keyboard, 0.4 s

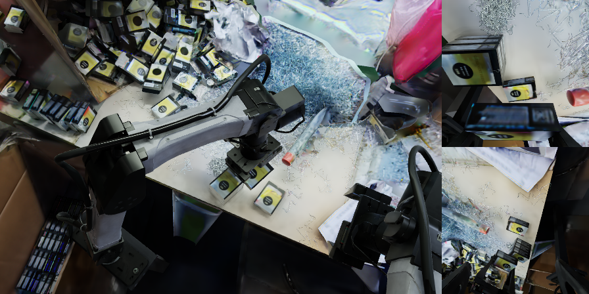R 233 597 117, -13 93 35, -38 28 -88, 91. L 77 676 251, 10 99 -13, 75 1 66, 67. Camera 800, 0 91 41, 100 0 0

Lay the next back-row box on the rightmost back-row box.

R> f2 s1 L> d34 f36 s17 k4 e1 l5 x4
